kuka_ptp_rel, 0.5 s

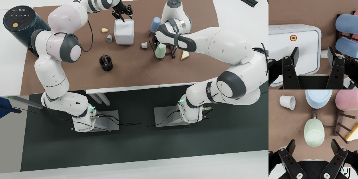R joints 12 -21 14 -143 6 123 18, 377 -208 159, 1 0 -100, 11 -99 0, 87. L joints -18 22 -15 -94 -21 123 -12, 590 19 175, -5 -42 -91, -8 -90 42, 60. Camera -221 28 1098, 29 -2 -96, -8 -100 -1

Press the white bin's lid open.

R: PTP_REL {A1 0.05, A2 2.56, A3 0.34, A4 -2.33, A5 -0.25, A6 4.80, A7 0.35}
L: PTP_REL {A1 0.07, A2 0.99, A3 -0.27, A4 -1.34, A5 -0.18, A6 2.22, A7 0.73}
L: GRIP(60.4)
